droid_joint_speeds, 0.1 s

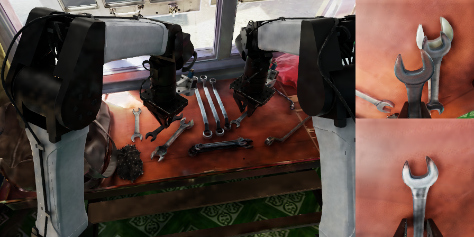R joints 13 131 103 -63 0 54, 425 -130 13, 0 1 -100, -66 -76 -1, 24. L joints -22 116 89 -67 -2 14, 338 95 52, -6 6 -100, -59 -81 -1, 13. Camera -80 0 553, 65 9 -75, 9 -100 -5

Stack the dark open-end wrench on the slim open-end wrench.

[0.00, 0.00, 0.00, 0.00, 0.00, 0.00, 0.75, -0.11, -0.08, -0.20, 0.15, 0.01, -0.17, 1.00]
